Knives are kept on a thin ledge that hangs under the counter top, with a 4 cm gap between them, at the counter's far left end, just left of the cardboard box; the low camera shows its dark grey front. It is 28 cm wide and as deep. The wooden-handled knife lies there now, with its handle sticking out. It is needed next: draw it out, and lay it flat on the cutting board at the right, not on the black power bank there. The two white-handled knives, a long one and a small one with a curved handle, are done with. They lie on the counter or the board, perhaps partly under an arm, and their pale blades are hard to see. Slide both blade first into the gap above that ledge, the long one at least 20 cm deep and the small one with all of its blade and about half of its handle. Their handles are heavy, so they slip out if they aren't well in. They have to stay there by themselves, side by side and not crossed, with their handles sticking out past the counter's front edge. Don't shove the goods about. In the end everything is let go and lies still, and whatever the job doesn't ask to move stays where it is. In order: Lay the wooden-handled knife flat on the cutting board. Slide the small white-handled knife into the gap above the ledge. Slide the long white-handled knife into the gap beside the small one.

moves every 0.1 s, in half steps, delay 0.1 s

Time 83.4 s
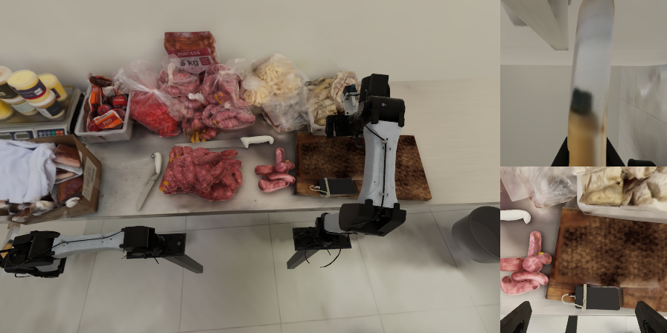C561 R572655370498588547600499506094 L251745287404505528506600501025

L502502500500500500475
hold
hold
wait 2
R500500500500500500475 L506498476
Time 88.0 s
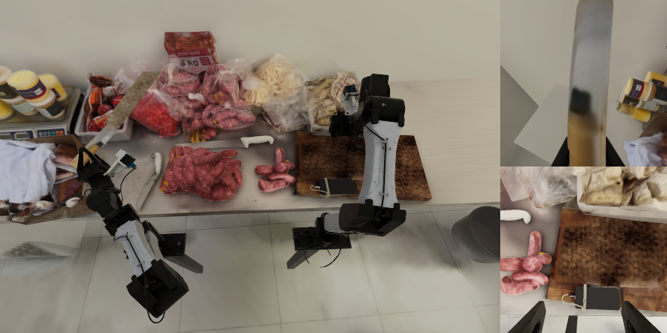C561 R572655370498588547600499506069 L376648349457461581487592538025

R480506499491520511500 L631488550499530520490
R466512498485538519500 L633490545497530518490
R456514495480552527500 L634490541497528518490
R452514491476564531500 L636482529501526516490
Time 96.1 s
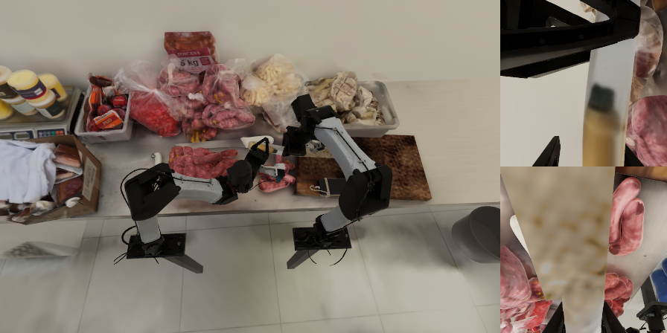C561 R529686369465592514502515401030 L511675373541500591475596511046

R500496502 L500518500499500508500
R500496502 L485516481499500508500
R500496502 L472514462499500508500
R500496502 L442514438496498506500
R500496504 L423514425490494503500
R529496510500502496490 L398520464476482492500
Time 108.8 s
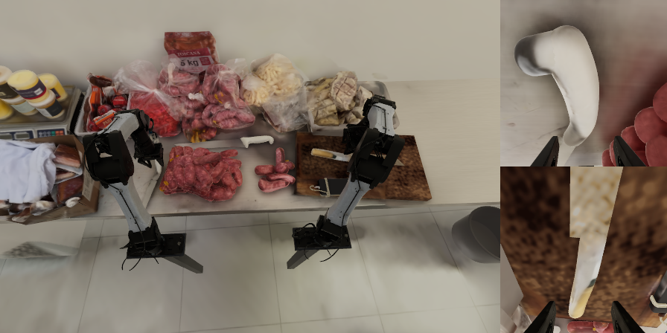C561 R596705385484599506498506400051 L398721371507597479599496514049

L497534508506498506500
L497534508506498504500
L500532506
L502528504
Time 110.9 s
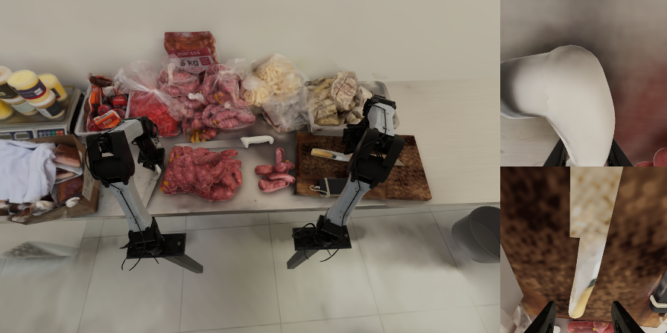C561 R596705385484599506498506400051 L397728372503598481599500515033

L502500500500500498488
L502500502500500498488
L502500500500500498494
L502500500500500498494
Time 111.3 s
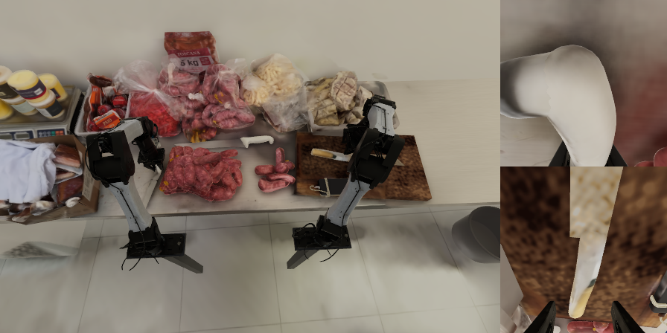C561 R596705385484599506498506400051 L397728372503598481599500515028

L502500500500500500494
L502500500500500500504
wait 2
L502490500
L500480500
L500466500
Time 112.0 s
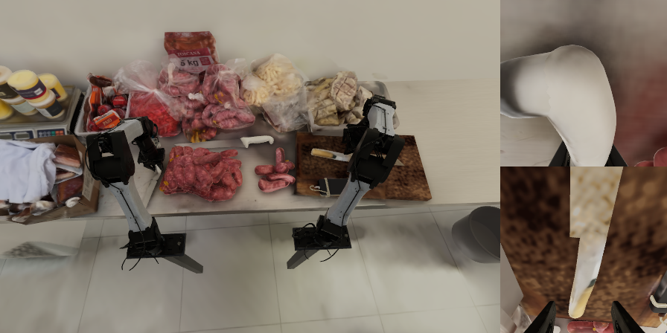C561 R596705385484599506498506400051 L397728372503598481599500516028

L500454502
L500452502502500500504
L500454504
L498462502504500500504
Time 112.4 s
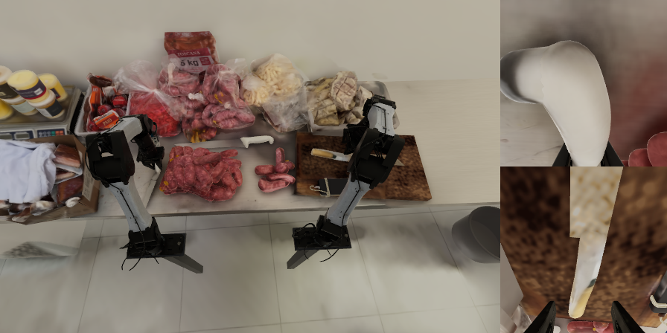C561 R596705385484599506498506400051 L397725371504598479599499516024

L498466504
L498468506506500502500
L495470510508502503500
L495470510508502503500
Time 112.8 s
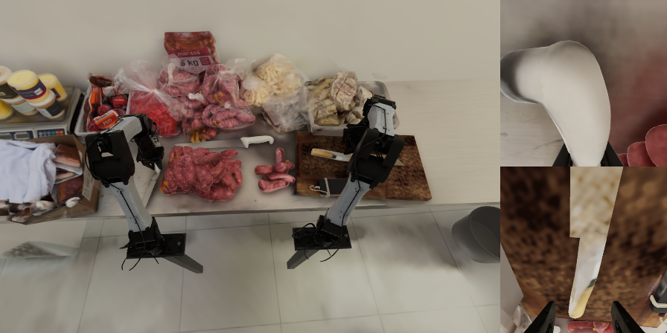C561 R596705385484599506498506400051 L398724371505597478599499516024

L495472510508500503500
L498478506506500502500
L498486504
L498494502
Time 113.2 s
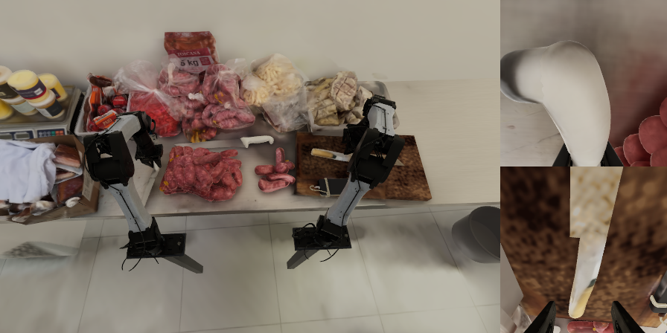C561 R596705385484599506498506400051 L398721372504598481599499516024

hold
hold
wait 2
R490494499506490502494 L500486500
R480488501512478507494 L500468498
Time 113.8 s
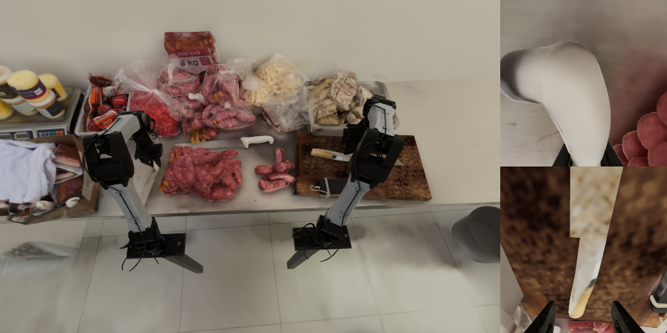C561 R596705385484599506499506400050 L398720372504598481599499516024

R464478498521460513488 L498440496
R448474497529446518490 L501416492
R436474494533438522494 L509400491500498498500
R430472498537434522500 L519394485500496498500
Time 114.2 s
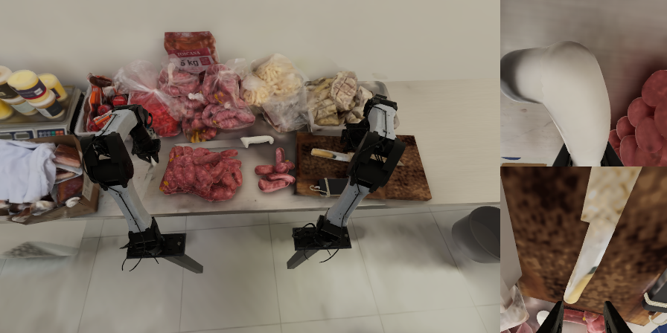C561 R592701384480597512516516403037 L397711374504598483599499516024

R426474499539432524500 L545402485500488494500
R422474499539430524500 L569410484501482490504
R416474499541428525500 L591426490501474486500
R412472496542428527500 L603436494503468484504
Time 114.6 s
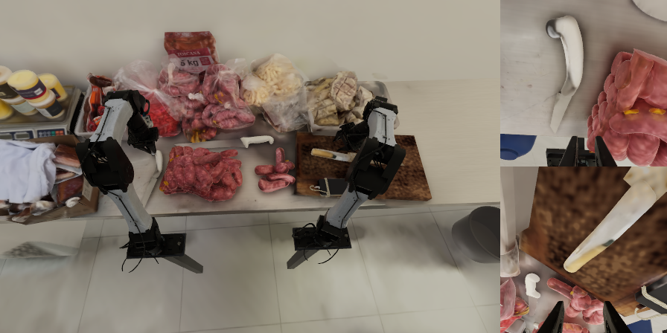C561 R583696383466592520543534416036 L403695375505599488598497519015

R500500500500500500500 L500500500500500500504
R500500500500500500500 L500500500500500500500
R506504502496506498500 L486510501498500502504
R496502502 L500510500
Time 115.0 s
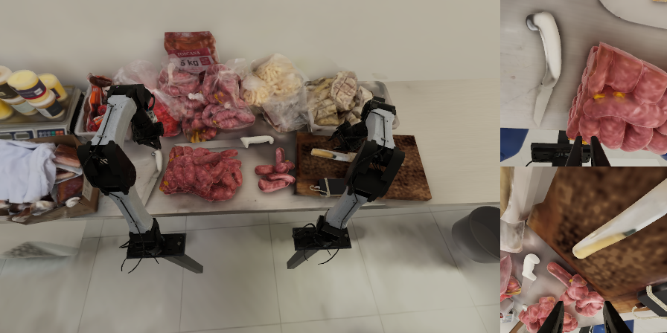C561 R579694383461589522552541425036 L409689375508599491597494522008

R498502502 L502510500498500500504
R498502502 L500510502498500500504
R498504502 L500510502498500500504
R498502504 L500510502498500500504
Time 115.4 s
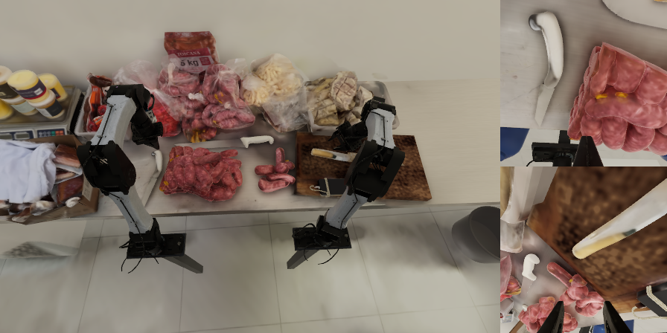C561 R579694383461590522552541425036 L409689375508599491597494522000

R498502502 L500510502
R498502502 L500510502
L488528501500502502540
L478544501502506504540
R498502502 L458572499506510506533
L444582504513516509511
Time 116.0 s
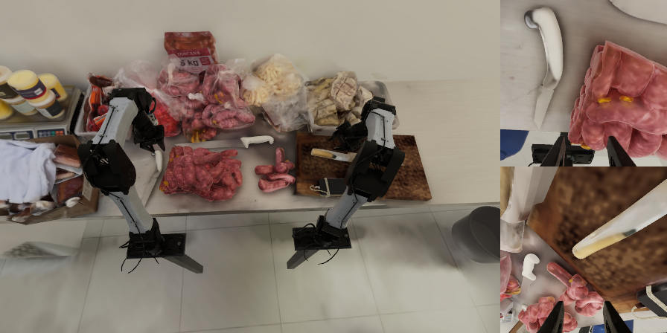C561 R579694383461589522552541425036 L409694373507599489598495521041

L435588510519516511506
L441586520523516511500
L456588527523514509500
L468590528522512507500
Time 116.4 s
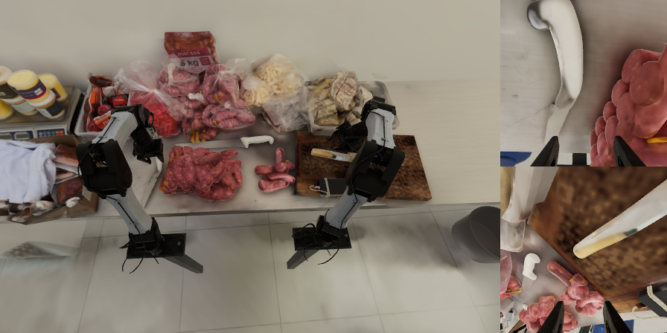C561 R579694383461589522552541426036 L401710370504599489599498515049

L478582529518508505500
L484576527514504505500
L486566525510502503500
L487562515506502502500
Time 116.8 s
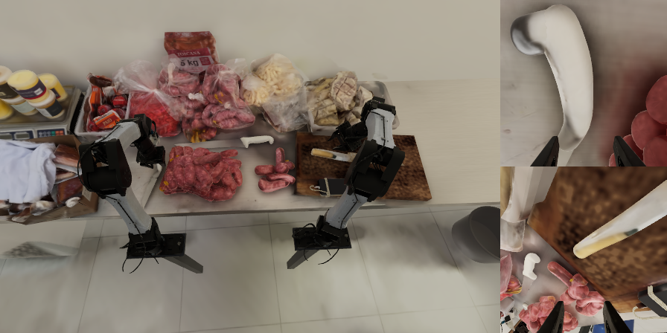C561 R578694383460589522552541425036 L400722372502600496599498511049

L489548509
L490538507
L490526505
L490522501
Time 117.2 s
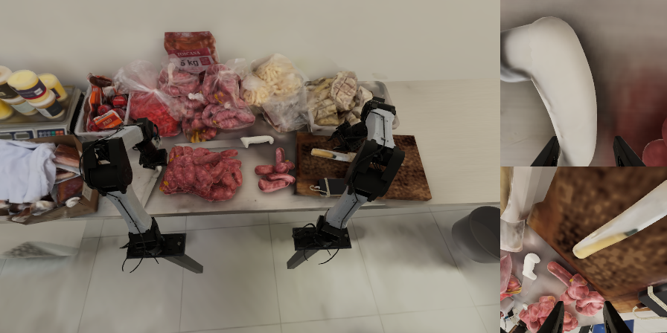C561 R578694383460589522552541425036 L399727374502600498599499511049

L492518497
L492518494
L493518492
L493518492
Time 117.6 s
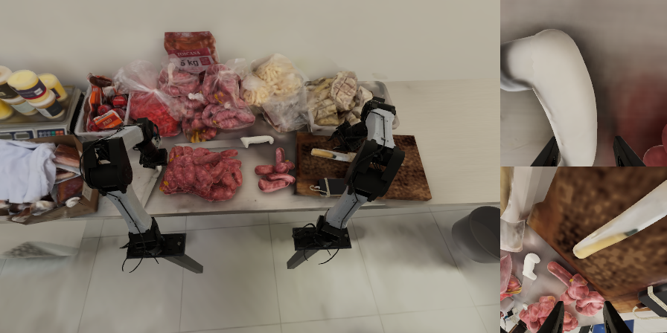C561 R578694383460589522552541425036 L399728374501600499599499511049

L492514494
L494512496
L494512496
L490510495498498500494
L488510497498498500494
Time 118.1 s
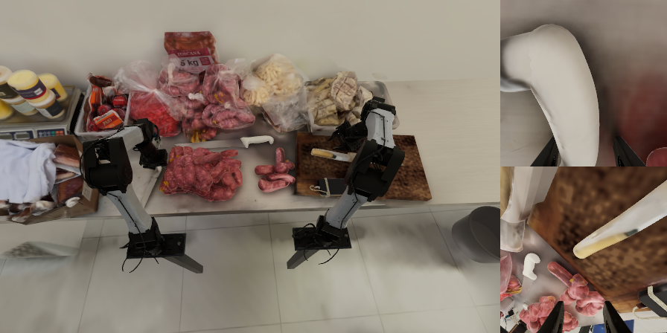C561 R578694383460589522552541425036 L399728374501600499599499510048

L490510497498498500488
L492510497496500500488
L496510498496500500488
L498510498496500500488
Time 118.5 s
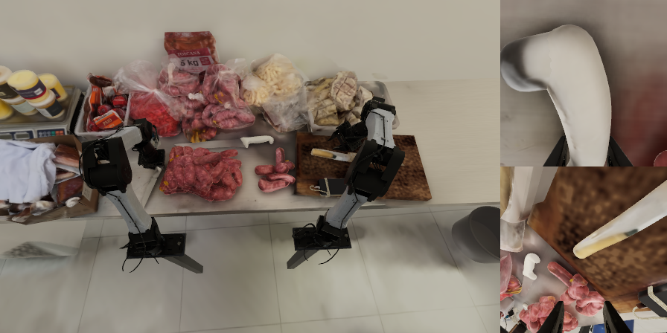C561 R578694383460589522552541425036 L397728374500600499599500511033

L500510498498500500488
L500510498498500498488
L500510498498500498494
L500510498498500498494
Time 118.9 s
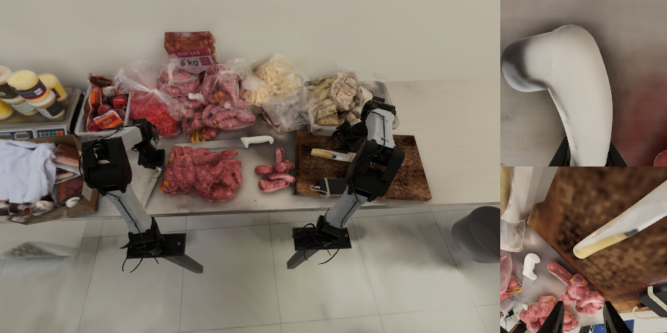C561 R578694383460589522552541425036 L397728374500600499599500511028

L500510498498500500494
L500510498496500500504
L500510498
L500510498
L500502498
L500496498
L500488498
L500478498
